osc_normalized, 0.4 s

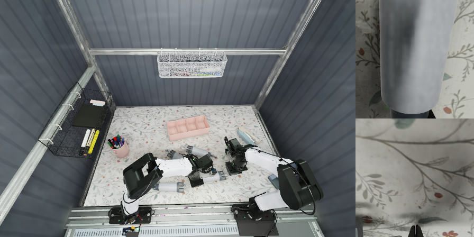R 198 -246 20, -2 0 -100, 19 -98 0, 2. L 158 -36 19, 4 -21 -98, -98 -20 1, 20. Camera -127 74 900, 64 -1 -77, -2 -100 0

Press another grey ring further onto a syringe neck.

[0.002, 0.006, 0.000, 0.009, 0.004, 0.012, 0.97, -0.001, 0.009, -0.007, -0.017, -0.003, 0.001, 0.54]
